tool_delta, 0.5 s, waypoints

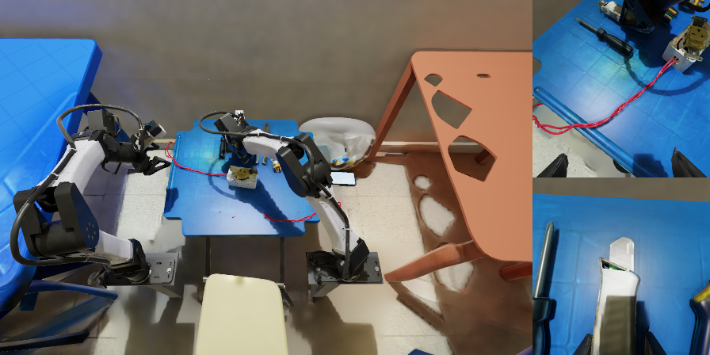R -80 879 650, -4 78 62, 100 1 5, 35. L -315 752 503, 57 71 40, 58 -1 -81, 74. Camera 906, 2 87 49, 100 -2 0

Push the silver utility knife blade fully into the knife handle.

R496507505496501501484 L498501501500500500501
